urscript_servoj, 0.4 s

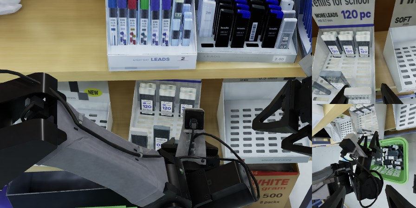R joints 31 42 66 -76 -21 49, 107 -167 260, 28 61 -74, -6 -76 -65, 63. L joints -82 112 64 -13 -66 -58, 213 -60 91, 94 -7 -34, -8 -100 -2, 49. Camera -251 9 717, 67 -1 -74, -1 -100 1
servoj([0.5497, 0.7279, 1.1526, -1.3272, -0.3683, 0.8517]) # right
rq_move(80) # right
servoj([-1.4281, 1.9504, 1.1158, -0.2230, -1.1513, -1.0131]) # left
rq_move(118) # left

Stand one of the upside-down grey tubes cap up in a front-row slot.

rq_move(77) # right
servoj([-1.4278, 1.9405, 1.1211, -0.2169, -1.1521, -1.0120]) # left
rq_move(117) # left
